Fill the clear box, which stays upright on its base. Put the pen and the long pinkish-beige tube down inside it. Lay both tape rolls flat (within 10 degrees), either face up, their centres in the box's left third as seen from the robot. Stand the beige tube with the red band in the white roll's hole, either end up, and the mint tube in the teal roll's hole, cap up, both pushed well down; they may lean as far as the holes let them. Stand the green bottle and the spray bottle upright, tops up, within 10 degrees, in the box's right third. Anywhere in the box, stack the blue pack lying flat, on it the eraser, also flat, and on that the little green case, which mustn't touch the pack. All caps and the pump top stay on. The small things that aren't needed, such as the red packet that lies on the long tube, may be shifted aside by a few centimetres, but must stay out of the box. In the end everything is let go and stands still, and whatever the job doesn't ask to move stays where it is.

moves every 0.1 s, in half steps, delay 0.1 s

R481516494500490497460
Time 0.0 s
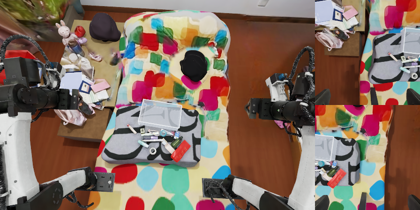C566 R596635309501589546600502495094 L421635318503589546600500493094

R461530490501480496460
R436560491498464493460
R420568496499454492472
R414576509502448489483
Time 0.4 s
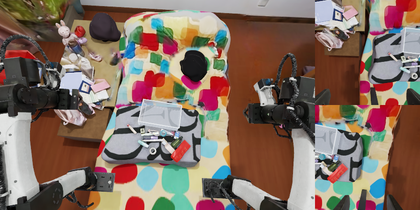C566 R587645307495591541600502509031 L421635318503589546600500493094

R412580521505446488500
R411582525506444487500
R412578524506444487500
R412580521506442487500
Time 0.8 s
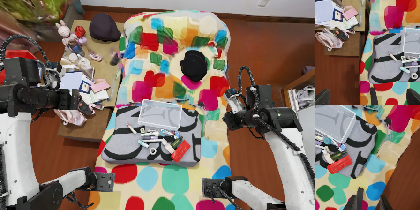C566 R570663307486593534591499542028 L421635318503589546600500493094

R412586518502442486500
R410596514498442485500
R407596511498442485500
R407596508499444483500
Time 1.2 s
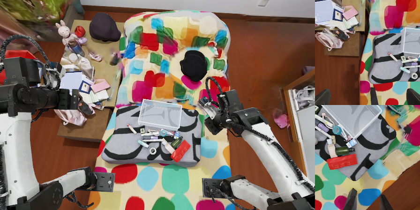C566 R557677307483595525575497566028 L421635318503589546600500493094

R408596507499444483500
R408598504499444483500
R409600503498446485500
R411602498496446483500
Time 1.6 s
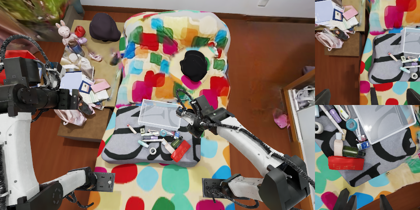C566 R541693307484597515552495585028 L421635318503589546600500493094

R410604495496448483500
R408602496496448483500
R401596503498450485500
R397594510501452487500
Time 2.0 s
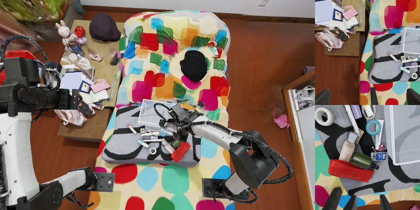C566 R527713303491599504527498596028 L421635318503589546600500493094

R399598509499454489500
R412604505499460489500
R424608502498466487500
R452592497497476489500
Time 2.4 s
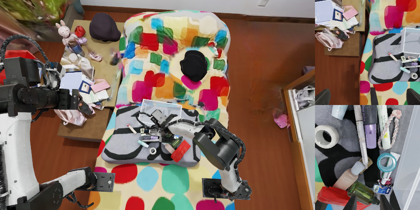C566 R512731304495600501506499600028 L421635318503589546600500493094

R473578495497482489500
R493544496497490492500
R497520500500492494500
R499506499501494496500
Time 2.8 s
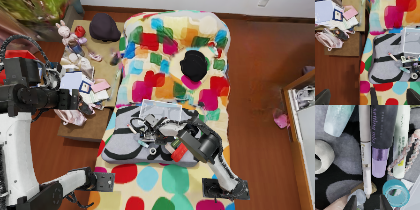C566 R509740304498600499501501600028 L421635318503589546600500493094

R499502499501496496500
R500502497500496494500
R501502496500496494500
R502504494497496495500
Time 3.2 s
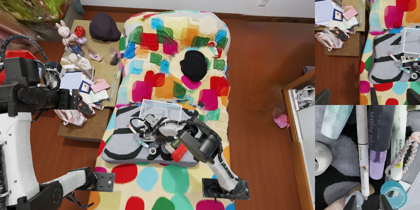C566 R508740305497600501500499600028 L421635318503589546600500493094

R506506490497498495500
R512506489495498493500
R512504489495500493500
R509502492
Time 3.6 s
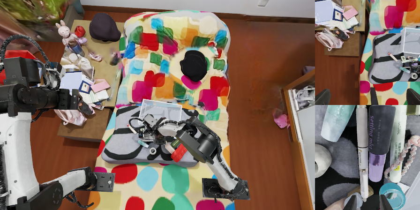C566 R508740304498600500499500600028 L421635318503589546600500493094

R504500496
hold
hold
hold
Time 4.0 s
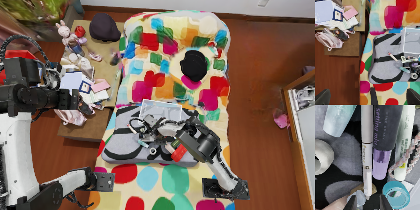C566 R509741304500600499498501600028 L421635318503589546600500493094

hold
R493512502502500504500
R487526502
R490534502
R489534503
R486524509505500507500
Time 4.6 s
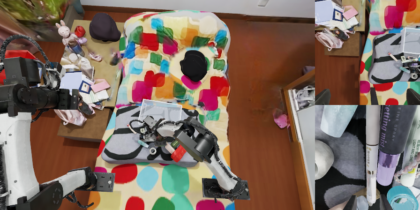C566 R510745302502600497498503600028 L421635318503589546600500493094

R485518511505500507500
R486516509505500507500
R486514509505500507500
R486508509505500507500
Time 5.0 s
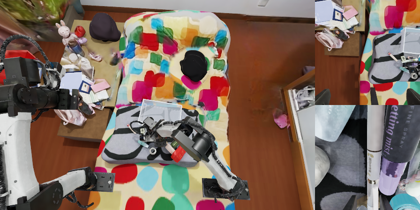C566 R509747302502600498498502600028 L421635318503589546600500493094

R489506509503500505500
R489504509503500505500
R489504509503502505500
R489502509503502505500
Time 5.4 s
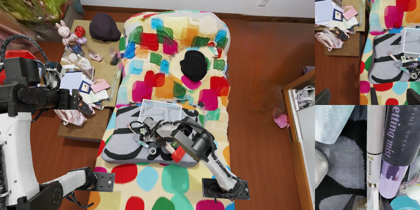C566 R509748302502600498498502600028 L421635318503589546600500493094

R491502508503500505500
R491500508
R493500505
hold
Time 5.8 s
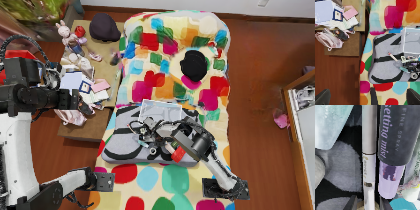C566 R508748303500600499498501600028 L421635318503589546600500493094

hold
hold
hold
R501500499500500500472
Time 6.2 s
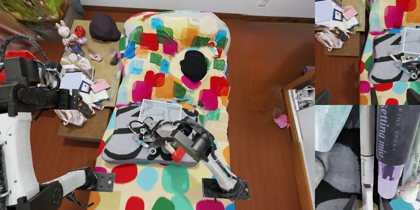C566 R508748304499600500498500600028 L421635318503589546600500493094

R501500499500500500472
R501500499500500500490
R503500497500500500490
R504500498500500500490
R497458503501500501490
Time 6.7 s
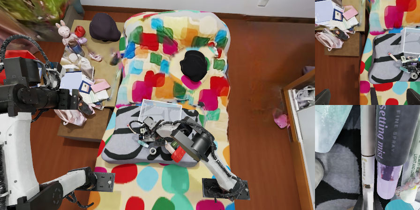C566 R507748304499600500498500600011 L421635318503589546600500493094

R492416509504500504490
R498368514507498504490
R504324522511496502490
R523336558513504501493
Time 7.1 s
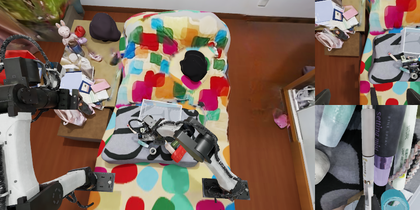C566 R505736306496600503497497600000 L421635318503589546600500493094

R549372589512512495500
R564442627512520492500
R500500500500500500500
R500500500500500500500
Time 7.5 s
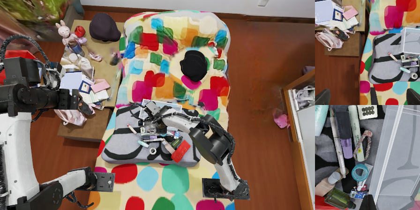C566 R510722322494599512506488599000 L421635318503589546600500493094

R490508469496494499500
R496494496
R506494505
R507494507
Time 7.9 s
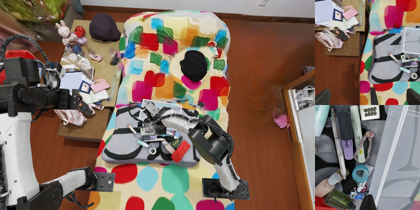C566 R507723316495599510500490599000 L421635318503589546600500493094

R505512486496502502520
R501530463494498500520
R501564439487496497514
R503588425481496491500
R499594435482496490500
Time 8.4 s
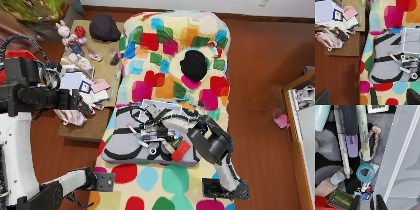C566 R509730312497600506499494600020 L421635318503589546600500493094

R501588448484498491500
R502554470491502495500
R499524483
R492506491
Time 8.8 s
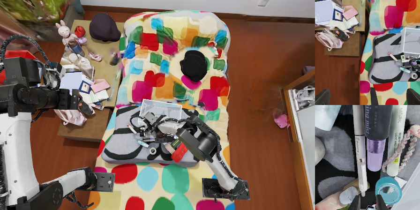C566 R510740307502600500498500600020 L421635318503589546600500493094

R494504489
R495504488
R495502488
R495502488
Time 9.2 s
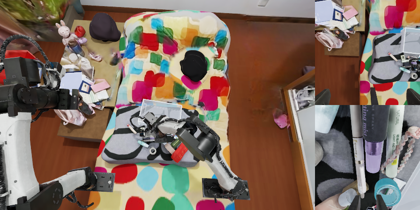C566 R509740307501600500499500600020 L421635318503589546600500493094

R499502489
R501502493
R503502497
hold
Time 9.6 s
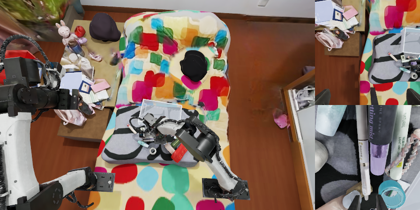C566 R509741305501600499499501600020 L421635318503589546600500493094

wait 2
R497506497500496497500
R494512495501494496500
R493516493501494496500
R493518499
R495514506
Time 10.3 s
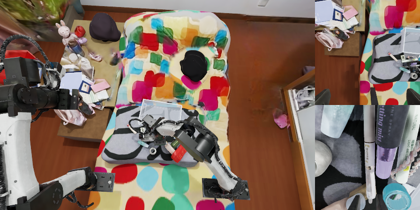C566 R509743303503600498497502600020 L421635318503589546600500493094

R495508512
R494504513
R494502513
R494502513
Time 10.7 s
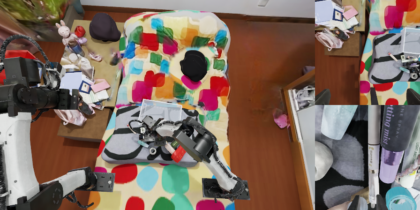C566 R509744303503600498497502600020 L421635318503589546600500493094

R495502512
R495502512
R495500512
R495498509
R499498507
